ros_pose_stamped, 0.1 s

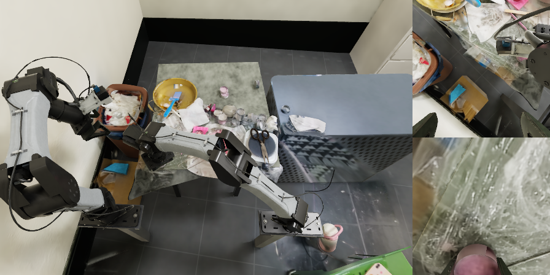R 202 163 15, 15 8 -99, 59 -81 2, 37. L 240 328 214, 30 -39 -87, -78 -63 1, 84. Camera -166 -30 821, 52 2 -86, 4 -100 0
right_pose: {position: {x: 0.2021, y: 0.1635, z: 0.0150}, orientation: {x: -0.948, y: -0.308, z: -0.082, w: 0.015}}
right_gripper: {position: 0.0366}
left_pose: {position: {x: 0.2402, y: 0.3283, z: 0.2140}, orientation: {x: 0.873, y: -0.417, z: 0.226, w: 0.113}}
left_gripper: {position: 0.0841}

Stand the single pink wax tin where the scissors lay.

right_pose: {position: {x: 0.2021, y: 0.1636, z: 0.0160}, orientation: {x: -0.948, y: -0.307, z: -0.083, w: 0.019}}
right_gripper: {position: 0.0501}
left_pose: {position: {x: 0.2402, y: 0.3285, z: 0.2138}, orientation: {x: 0.873, y: -0.418, z: 0.226, w: 0.112}}
left_gripper: {position: 0.0842}
